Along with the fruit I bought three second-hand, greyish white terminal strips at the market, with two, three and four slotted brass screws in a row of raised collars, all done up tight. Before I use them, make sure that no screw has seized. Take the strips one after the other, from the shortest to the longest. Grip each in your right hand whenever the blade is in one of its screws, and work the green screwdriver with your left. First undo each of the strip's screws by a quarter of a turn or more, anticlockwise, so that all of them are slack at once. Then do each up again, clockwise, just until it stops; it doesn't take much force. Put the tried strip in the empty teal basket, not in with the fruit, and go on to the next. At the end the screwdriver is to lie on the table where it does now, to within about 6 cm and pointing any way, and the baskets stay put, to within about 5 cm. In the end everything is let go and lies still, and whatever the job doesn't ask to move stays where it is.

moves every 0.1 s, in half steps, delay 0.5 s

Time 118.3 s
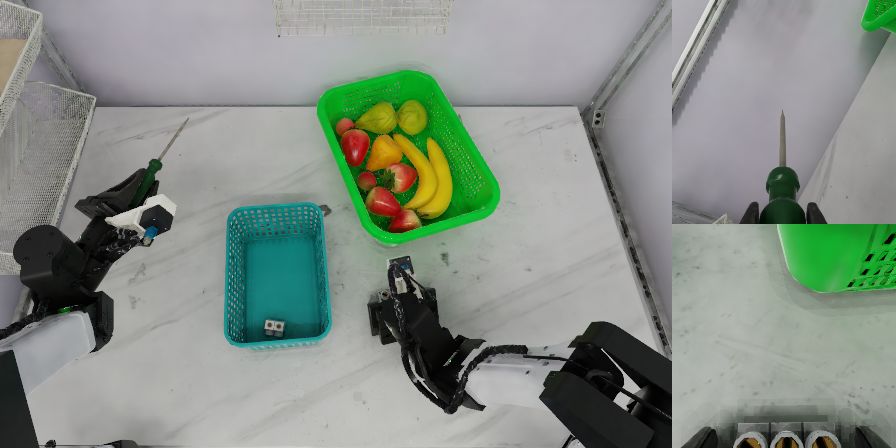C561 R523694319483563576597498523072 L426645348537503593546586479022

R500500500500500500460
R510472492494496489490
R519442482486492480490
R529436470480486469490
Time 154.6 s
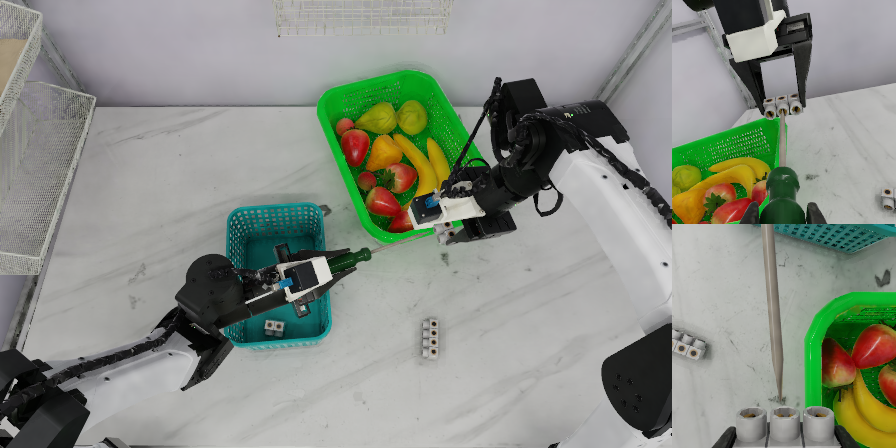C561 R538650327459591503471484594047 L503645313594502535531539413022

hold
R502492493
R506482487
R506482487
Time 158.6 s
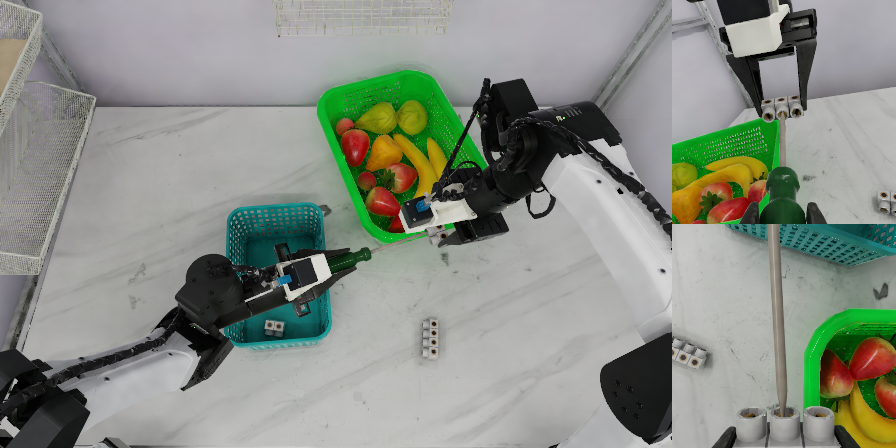C561 R535649326458591503469483594047 L503645313594502535534524409022

R503490486 L502500495337504435490
R504490488 L502500495339504435490
R502490489 L504500494339504435490
R501490491 L504500494371504448490
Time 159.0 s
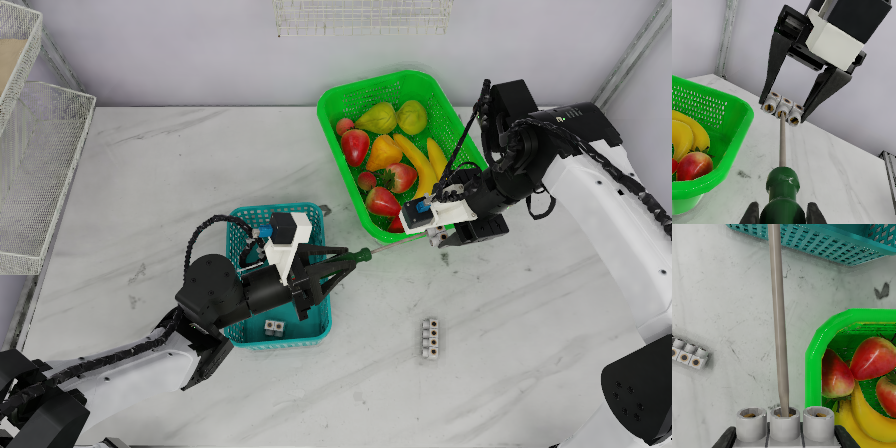C561 R535649326458591503469483594047 L503645314593501537534460415022

R502490493 L504496494405504459490
R502490495 L502494495443504474490
R502490495 L503494492468504484490
R518490502498504501490 L503492492486504490490
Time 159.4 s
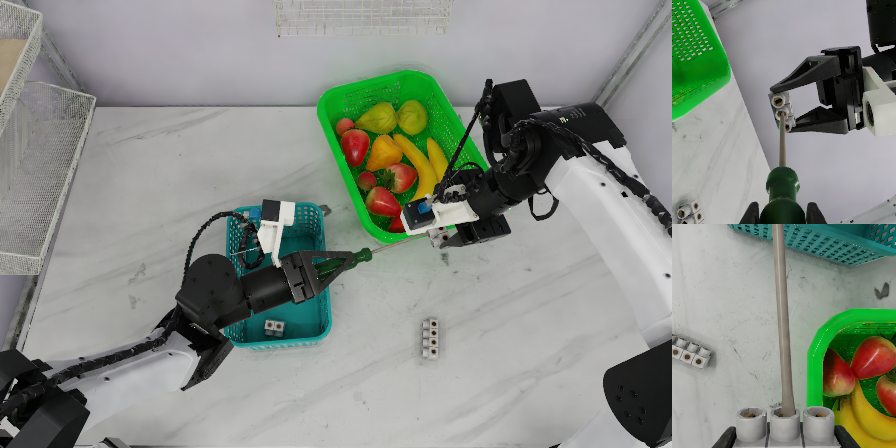C561 R535648325459591503469483594047 L503645314592501539509402480022

R530490506498508501490 L503492492493504494490
R536492510498510501490 L503492492499504496490
R538496511498512501490 L502496495
R533496509498510501490 L500498496
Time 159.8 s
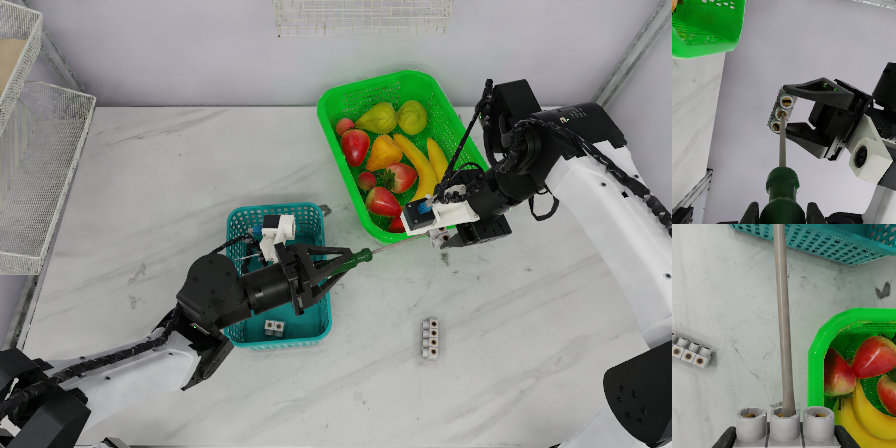C561 R535648325459591503469483594047 L503646314592502539494402519022

R525496503498506501490 L500498496
R517496500
R512496498
R509496496
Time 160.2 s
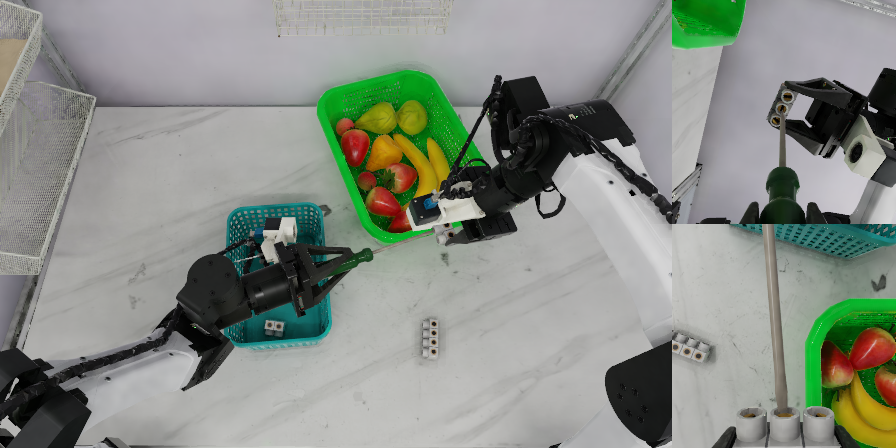C561 R539647326459591505473483595047 L503645314592501539492403521022

R509496496
R508498499506498504490 L498502501543500518490
R506500500514496508490 L498502501588500535490
R501504497519492512490 L498502501625500549490
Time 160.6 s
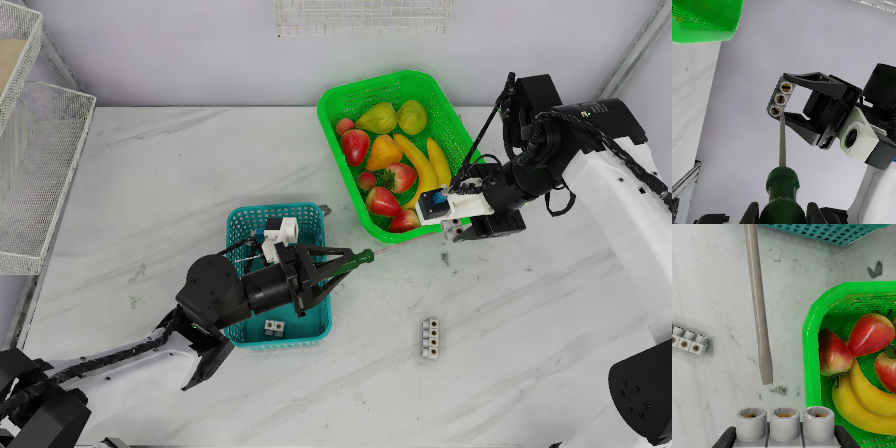C561 R541647327459591506475483595047 L503645314593500538492403521022

R497500499525488514490 L498502501645500556490
R491496505530486517490 L499502503656498561490
R491496510532486518490 L499502503660498562490
R489498511532486518490 L497502503663498563490
R490496512532486518490 L499502503663498565490
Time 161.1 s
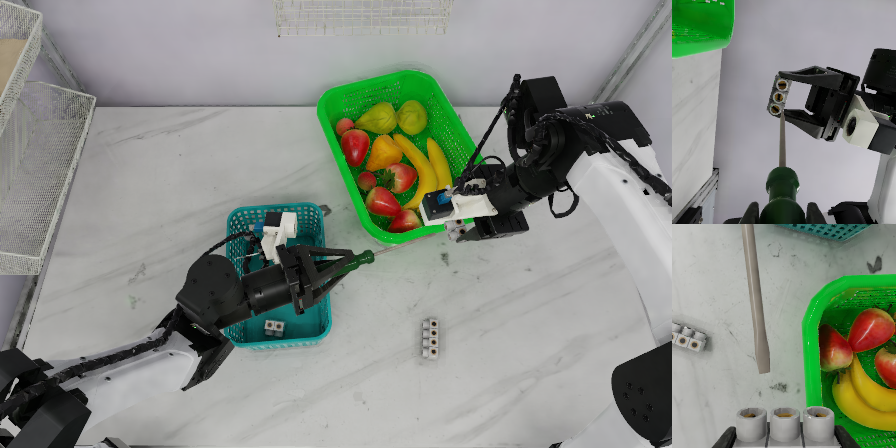C561 R542649327458591507476481595047 L503645313593500537503400493022

R489494515533486520490 L499502503663498565490
R490494514535486519490 L499502503665498564490
R490492512527488515490 L499502503620498547490
R490488512521490511490 L499502503576498531490
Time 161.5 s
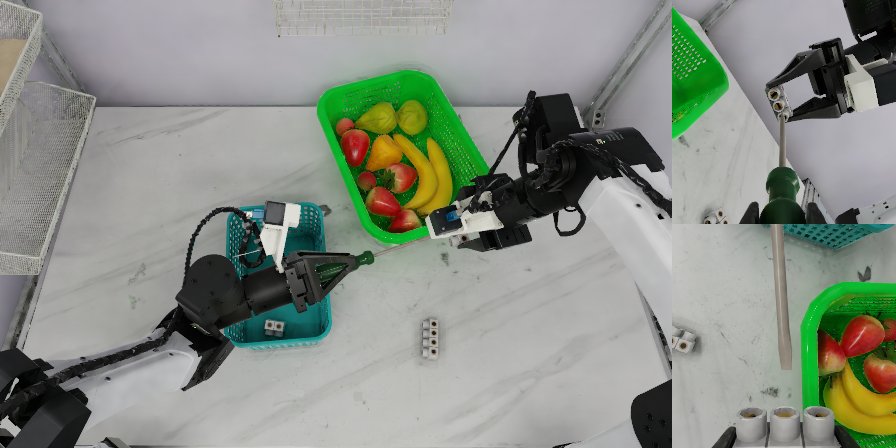C561 R543650326453587514473471592047 L503645313594500535524427436022

R490486512515492507490 L499504503539498517490
R492490507511494507490 L499504503521498509490
R493492503508496505490 L499504503510498505490
R494492502507496506490 L499504503506498504490
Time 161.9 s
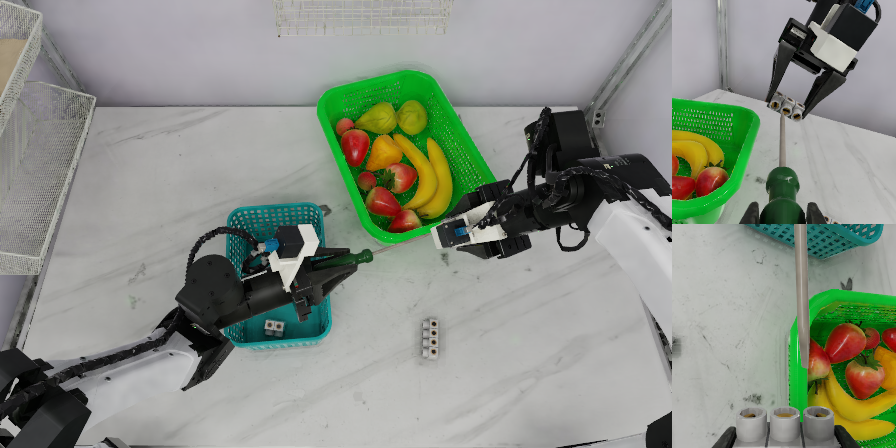C561 R543651326446581522471458586047 L503645313594501535534508406022

R496494500506498504490 L499504503
R498496501 L499504503
L499504503
L499504503
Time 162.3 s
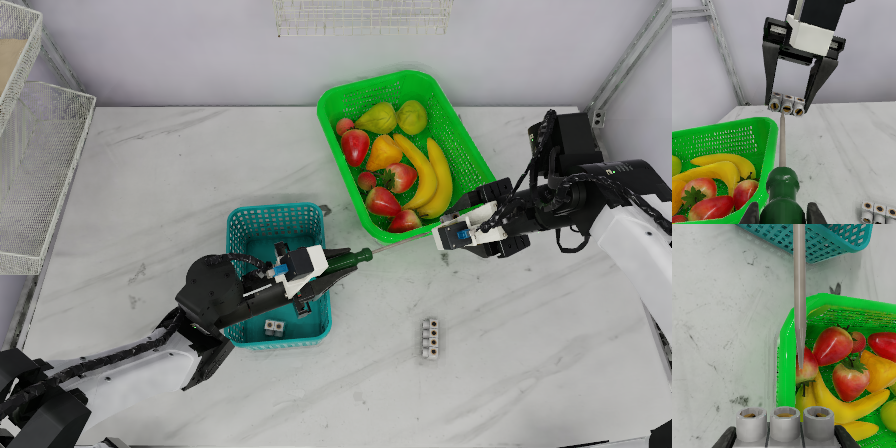C561 R542650328445580524470454584047 L503645313594501535533524409022

L499504503
L498504501
hold
R496504491
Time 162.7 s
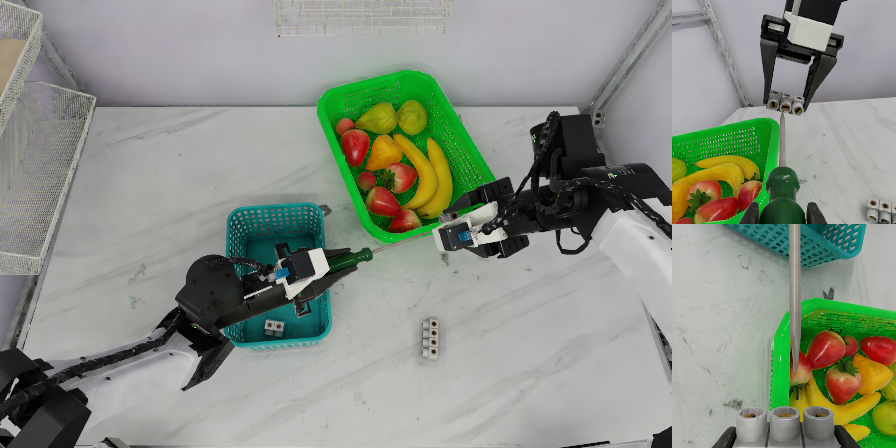C561 R541649328443578526470451582047 L503645313594501535533528410022

R492504486
R489504483
R486500486
R488500490
R486502490
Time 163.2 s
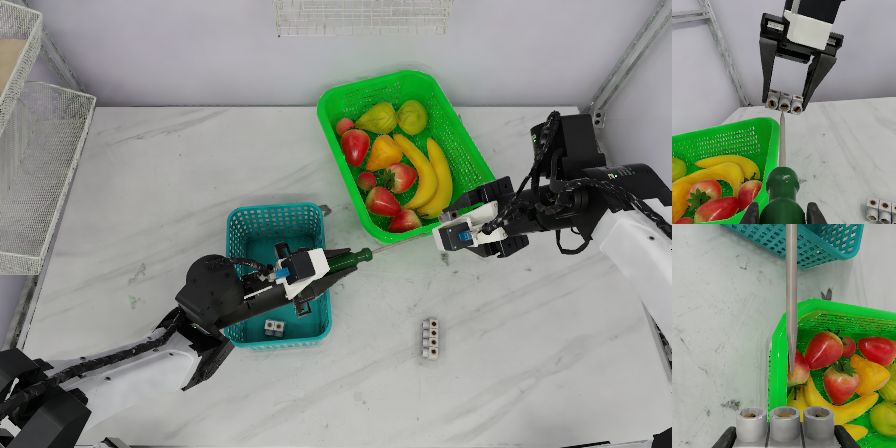C561 R541649328443578526470450582047 L503645313594501535533527410022

R487502488
R490504491
R493502494
R496502500
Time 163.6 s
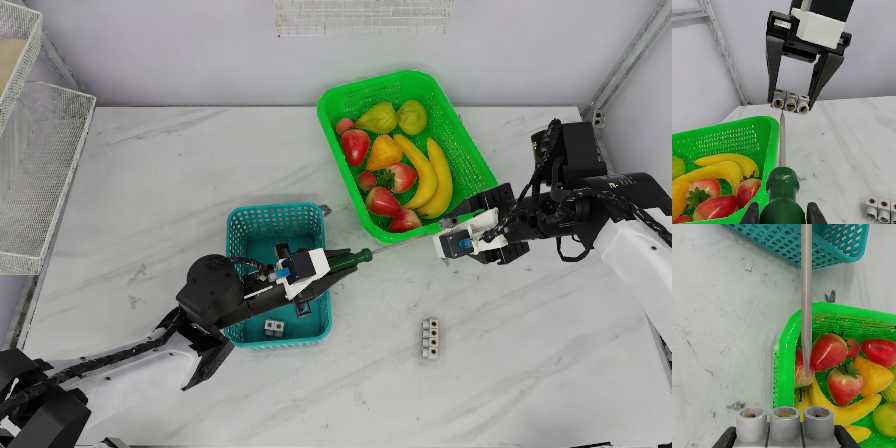C561 R541650325442577526470450581047 L503645313594502535533527409022

R496502501
R498502501
R498504501
hold
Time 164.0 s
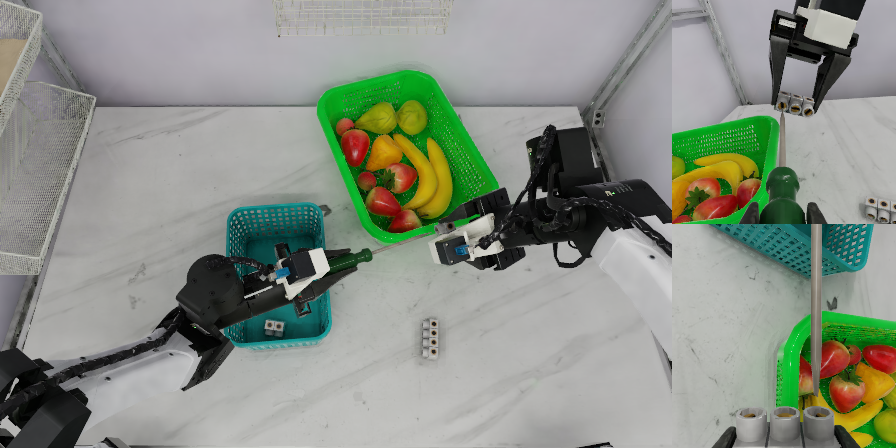C561 R539650324442577526470450581047 L503645313594502535533527409022

hold
hold
hold
hold
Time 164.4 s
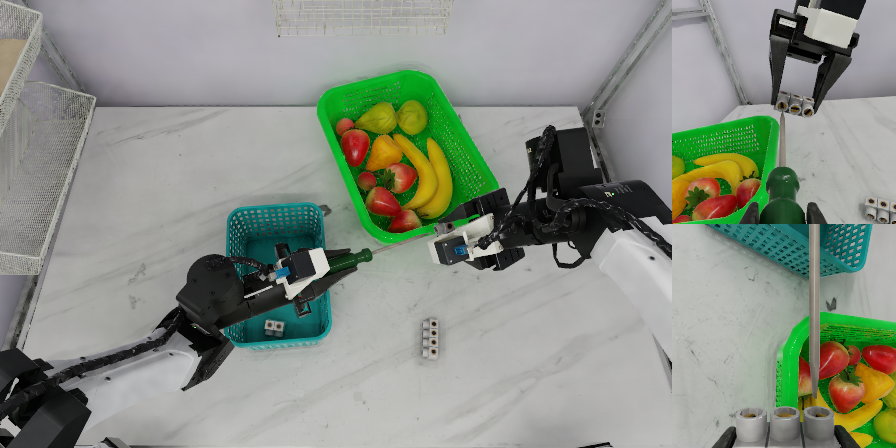C561 R539650324442577526470450581047 L503645313594502535533527409022

hold
hold
R492500497500498500490
R487500494500496500490
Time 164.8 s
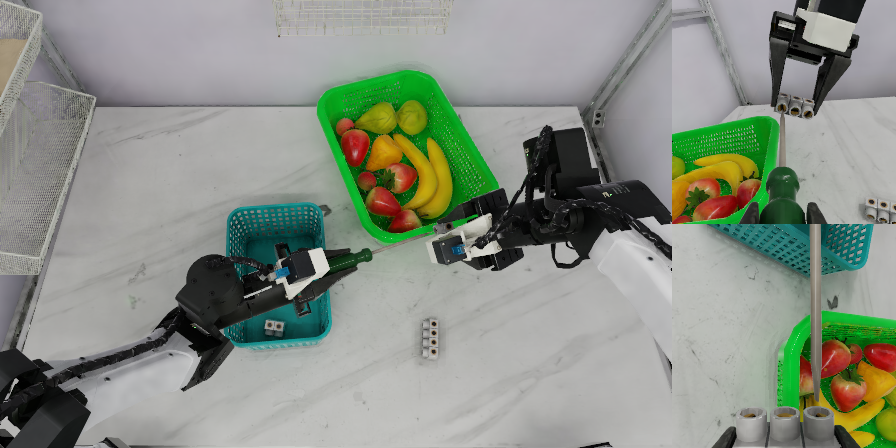C561 R539650324443578527471451582047 L503645313594502535533527409022

R485500493500494500490
R485500493500494500490
R490500495
R495500498
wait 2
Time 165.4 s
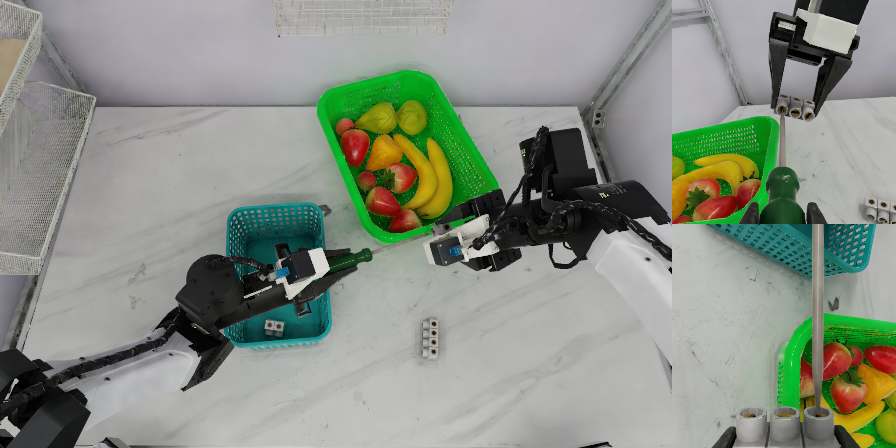C561 R538650323443578526470451582047 L503645313594502535533527409022

R501498497 L500500500455500483490
R502498495 L500500500410500466490
R502498493 L500500500375500451490
R503496490 L500502500355500444490
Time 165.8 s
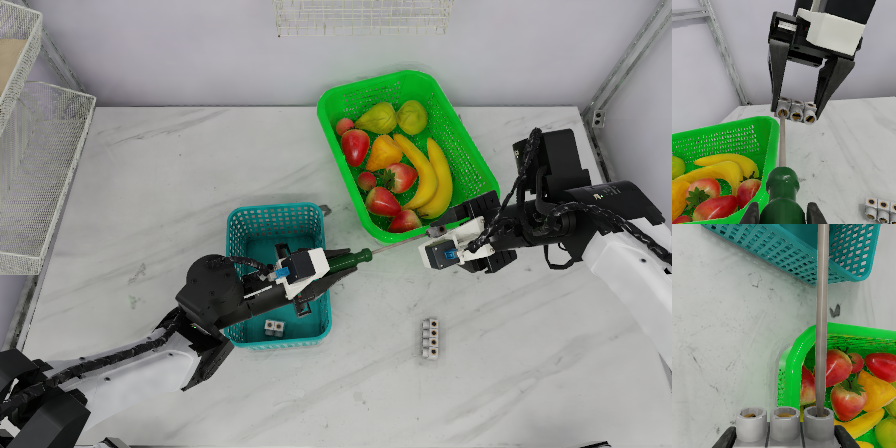C561 R536650322443578525468451581047 L503645313594502535533527409022

R503494490 L500502500346500438490
R503492490 L502502499342502438490
R503492490 L502502499339502437490
R503490490 L501502497339502437490
R502490493 L503502497339502437490
